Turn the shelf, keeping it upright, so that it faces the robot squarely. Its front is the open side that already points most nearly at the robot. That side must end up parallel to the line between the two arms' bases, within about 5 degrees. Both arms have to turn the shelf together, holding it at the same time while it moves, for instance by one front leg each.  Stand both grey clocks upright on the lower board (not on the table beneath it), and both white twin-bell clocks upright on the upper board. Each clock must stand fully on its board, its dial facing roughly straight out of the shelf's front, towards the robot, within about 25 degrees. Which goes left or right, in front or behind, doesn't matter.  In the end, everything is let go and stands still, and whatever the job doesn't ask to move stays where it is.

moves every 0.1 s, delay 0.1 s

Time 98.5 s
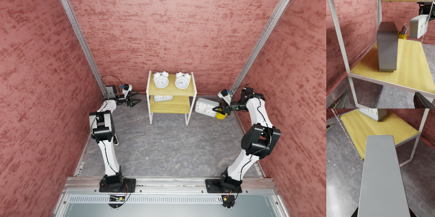C551 R580662387424554535548511587042 L459669414596507527527498404075

R492480506507497510490
R493480506507497510490
R493480506507497510490
R493481505507497510490
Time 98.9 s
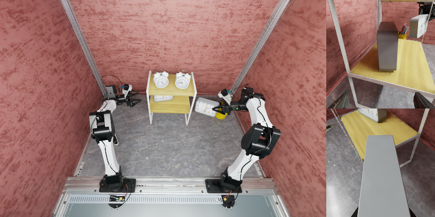C551 R580662388423554536548510587042 L459669414596507527527498404075

R493481505507498510490
R493481505506498510490
R492482505506498510490
R492482504506497510490
R492482504506497510490
R492482504506498510490
R492482505506498510490
R492482504506498510490
R492482504506497510490
R492482503505497510490
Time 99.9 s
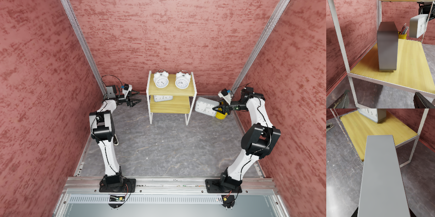C551 R580662388424553536548510587042 L459669414596507527527498404075

R492482503505498510490
R492482504506498510490
R492482504506498510490
R492482504505497510490
R492482503505497510490
R492482504505498510490
R492482504506498510490
R492482504506498510490
R492482503506498510490
R492482503505497510490
R492482503505497510490
R492482503505498510490
R492482503506498510490
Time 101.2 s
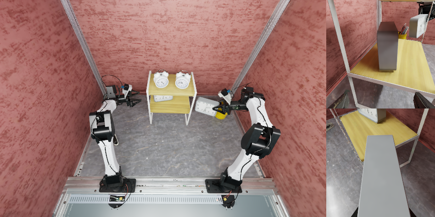C551 R581662388424553536548509587042 L459669414596507527527498404075

R492482504506498510490
R492482503505498510490
R492482502505498510490
R492482502505498510490
R489479503506497512490
R487475503506496515490
R485472503507495517490
R484469504508495518490
R485470505508495517490
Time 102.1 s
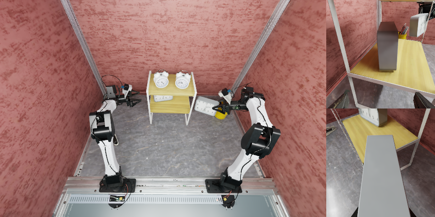C551 R580660388421550536547510588042 L459669414596507527527498404075

R487472505507495515490
R489475505506496514490
R491478504506497512490
R491480502505497512490
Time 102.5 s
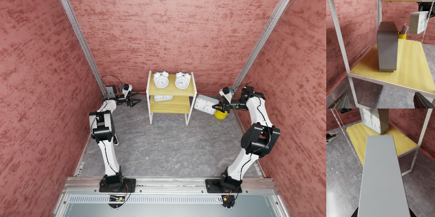C551 R579658389419546536545510589042 L459669414596507527527498404075

R491481502505497511490
R491481502505497511490
R492481502505497511490
R492481502505497511490
R492481502505497511490
R491481502505497511490
R491481502505497511490
R492482502505497510490
